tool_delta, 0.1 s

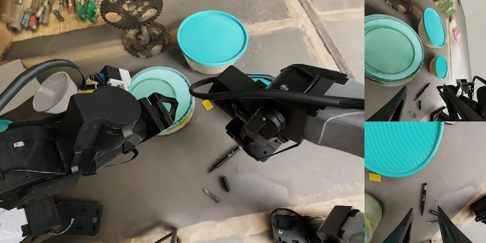R 145 451 133, 13 98 12, 69 -1 -72, 42. L -52 370 176, 47 61 64, 71 -69 13, 66. Camera 551, -2 93 38, 100 2 0

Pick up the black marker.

R486497515498498508499 L497504503498504495494
